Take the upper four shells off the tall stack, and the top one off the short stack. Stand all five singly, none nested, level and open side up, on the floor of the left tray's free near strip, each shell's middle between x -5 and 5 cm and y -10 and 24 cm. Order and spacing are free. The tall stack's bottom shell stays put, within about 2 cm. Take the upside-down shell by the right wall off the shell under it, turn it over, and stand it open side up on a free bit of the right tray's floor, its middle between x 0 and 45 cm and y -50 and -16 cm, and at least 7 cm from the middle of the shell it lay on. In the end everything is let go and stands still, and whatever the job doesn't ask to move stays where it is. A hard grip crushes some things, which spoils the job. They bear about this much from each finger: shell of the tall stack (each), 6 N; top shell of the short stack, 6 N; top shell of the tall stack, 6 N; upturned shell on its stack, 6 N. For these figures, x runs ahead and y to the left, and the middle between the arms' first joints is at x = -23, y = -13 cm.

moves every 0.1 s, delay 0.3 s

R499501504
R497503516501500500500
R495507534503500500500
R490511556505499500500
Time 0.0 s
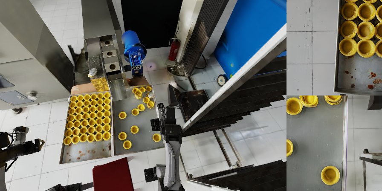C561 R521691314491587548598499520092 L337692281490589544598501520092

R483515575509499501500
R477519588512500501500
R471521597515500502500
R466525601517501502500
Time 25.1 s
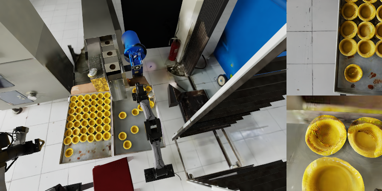C561 R484748396483575564597501524076 L337692281490589544598501520092

R499506504
R499506504
R499504504
R499503502
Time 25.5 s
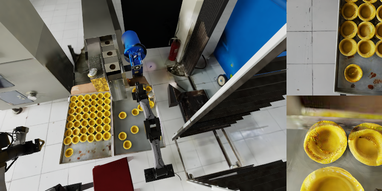C561 R484749398483575564597501524076 L337692281490589544598501520092

R500503500
hold
hold
hold
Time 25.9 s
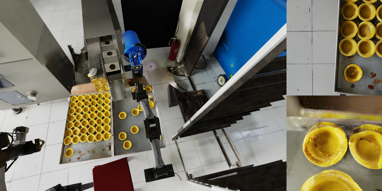C561 R484750399483575564597501524076 L337692281490589544598501520092

hold
hold
R500501500500500500482
R500501500500500500482
R500500500500500500490
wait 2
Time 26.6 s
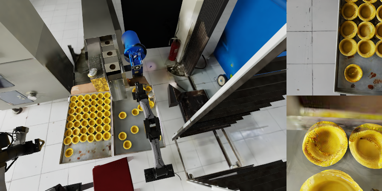C561 R484750399483575564597501524060 L337692281490589544598501520092

hold
R500493500
R500485500
R500473500
R500464500
R503462489
R506464476
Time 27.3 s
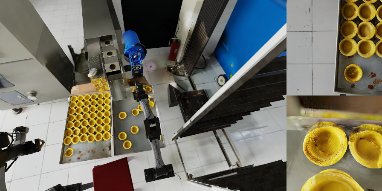C561 R484747399483575564597501524060 L337692281490589544598501520092

R510466460
R512450452
R508443468506500501500
R504448485508500502500
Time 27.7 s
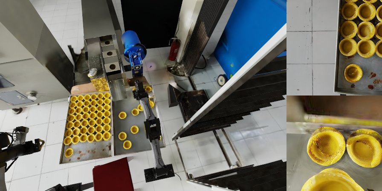C561 R485744392484579559597501524060 L337692281490589544598501520092

R502465497507500502500
R501481497504500501500
R501483497504500501500
R501483497504500501500
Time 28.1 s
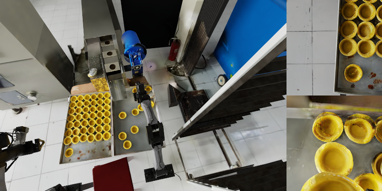C561 R486734387484577562597501524060 L337692281490589544598501520092

R501481498504500501500
R500477501506500501500
R500480502505500501500
R500489503503500500500
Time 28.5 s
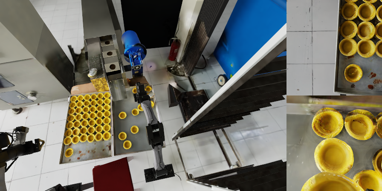C561 R487735386484578561597501524060 L337692281490589544598501520092

R500500503
R500505503
R500505503
R500505503
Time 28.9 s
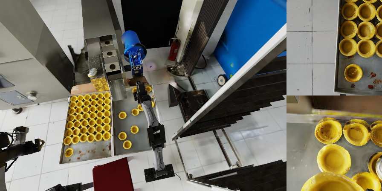C561 R487729386483575564597501524060 L337692281490589544598501520092

R500504503
R500504503
R500504502
R500504502
R500505502
R500505502
R499505501
R500505500
R500503500
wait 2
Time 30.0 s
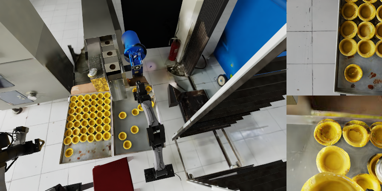C561 R487730387484575564597501524060 L337692281490589544598501520092

hold
R493501498500498500500
R473503493500494500500
R442506484500487500500
R407510471500478500500
R377514454500470500500
R361516435499465500500
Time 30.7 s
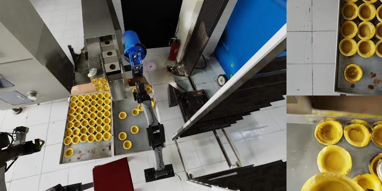C561 R482730386482575564596501527060 L337692281490589544598501520092

R403512450499474501500
R402514437499472501500
R396514420499469502500
R380517392499463502500
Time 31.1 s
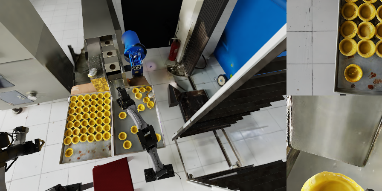C561 R440734369464575555582498557060 L337692281490589544598501520092

R405517408497469501500
R410520393496467501500
R423520389496468500500
R428519378497467501500
